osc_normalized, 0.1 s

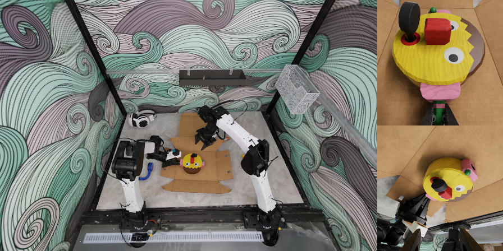R 336 4 167, -15 38 -91, -76 -63 -14, 44. L 305 132 26, -7 -81 -59, -100 6 2, 11. Camera -128 62 890, 65 0 -76, -1 -100 -1

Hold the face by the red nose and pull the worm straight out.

[-0.015, 0.017, -0.014, -0.032, -0.052, 0.072, 0.01, 0.000, 0.000, 0.000, 0.000, 0.000, 0.000, 1.00]
